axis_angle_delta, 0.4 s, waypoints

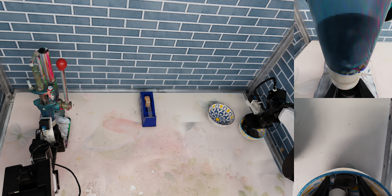R 528 -469 33, 35 3 -94, 7 -100 -1, 45. L 515 372 64, 98 2 -21, 2 -100 1, 33. Camera 3 194 888, 61 -19 -77, -12 -98 14

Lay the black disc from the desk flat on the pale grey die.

right position: -0.1 0.1 -0.2; rotation: -0.59 -0.19 -0.78 0.3; gripper: 4.6
left position: 0.2 0.2 0.1; rotation: 0.02 -0.04 1.00 1.4; gripper: 2.0
